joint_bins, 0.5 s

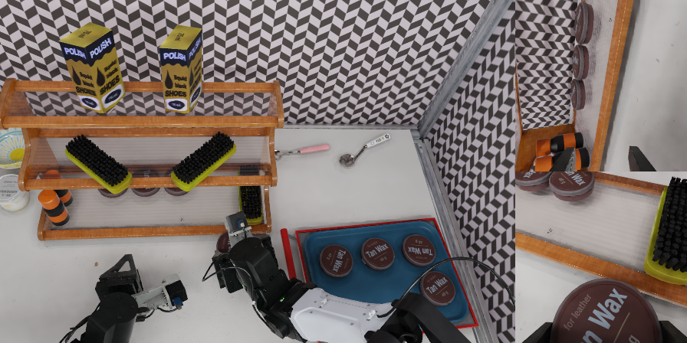R joints 41 102 46 17 17 11, 371 -52 67, 75 26 -61, 35 -94 2, 72. L joints -39 96 20 50 -34 66, 335 152 71, 93 -4 -38, -38 -15 -91, 39. Camera 9 -3 895, 55 -11 -83, -6 -99 9

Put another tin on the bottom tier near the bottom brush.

131 151 145 135 134 131 183 128 128 129 127 128 128 110
